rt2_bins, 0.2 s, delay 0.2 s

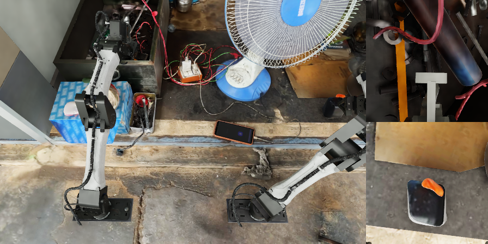R 369 -662 147, 61 0 -79, 12 -99 9, 93. L 656 220 136, 68 -7 -73, 64 -43 64, 28. Camera -109 -33 855, 49 2 -87, 1 -100 -2

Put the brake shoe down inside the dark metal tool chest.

0 128 128 128 128 128 128 0 128 128 127 128 128 128 255
